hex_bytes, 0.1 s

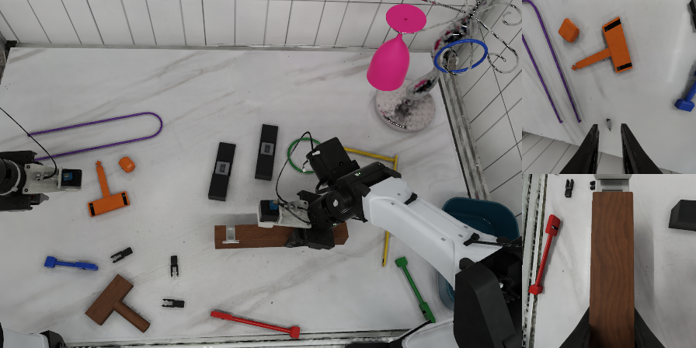R 104 776 234, -49 86 -12, -5 11 99, 32. L -367 752 309, 14 96 23, 5 22 -97, 27. Camera 849, 6 90 42, 100 -6 0

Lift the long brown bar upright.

8487F87DE85C85089AC8889D8057E18748628579DA
